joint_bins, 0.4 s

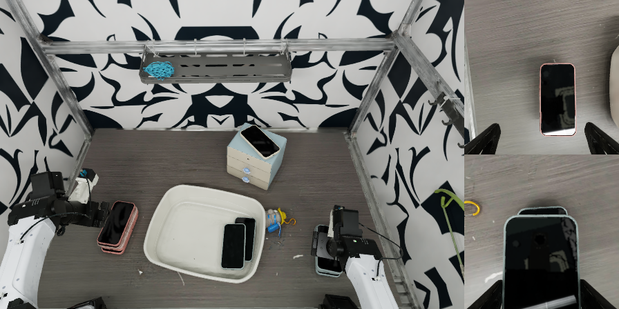R joints -7 53 31 -44 4 5, 206 -340 78, 37 -12 -92, -23 -97 3, 74. L joints 16 69 57 -50 11 25, 286 360 167, 49 -5 -87, -16 -99 -4, 90. Camera -95 -42 910, 62 -1 -78, -1 -100 0

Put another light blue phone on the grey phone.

107 136 108 155 115 113 95 128 128 128 128 128 128 254
